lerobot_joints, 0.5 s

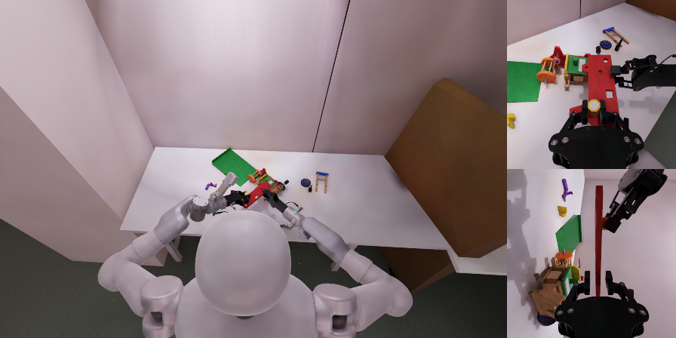R joints 34 50 -59 -105 -38 3 0, 515 -50 143, 72 69 -10, 5 9 99, 24. L joints -46 50 54 -112 -75 38 8, 496 41 158, 59 -66 -47, -71 -70 10, 18. Camera -122 -31 1109, 63 4 -78, 4 -100 -1
{"right_j1.pos": 34.0, "right_j2.pos": 50.1, "right_j3.pos": -59.0, "right_j4.pos": -105.5, "right_j5.pos": -38.1, "right_j6.pos": 3.1, "right_j7.pos": -0.3, "right_grip.pos": 35, "left_j1.pos": -46.4, "left_j2.pos": 50.0, "left_j3.pos": 53.7, "left_j4.pos": -112.1, "left_j5.pos": -74.9, "left_j6.pos": 37.7, "left_j7.pos": 7.6, "left_grip.pos": 26}

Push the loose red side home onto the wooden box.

{"right_j1.pos": 35.4, "right_j2.pos": 47.4, "right_j3.pos": -59.5, "right_j4.pos": -103.2, "right_j5.pos": -38.6, "right_j6.pos": 3.0, "right_j7.pos": 0.5, "right_grip.pos": 35, "left_j1.pos": -46.4, "left_j2.pos": 50.0, "left_j3.pos": 53.8, "left_j4.pos": -112.1, "left_j5.pos": -74.9, "left_j6.pos": 37.7, "left_j7.pos": 7.6, "left_grip.pos": 6}
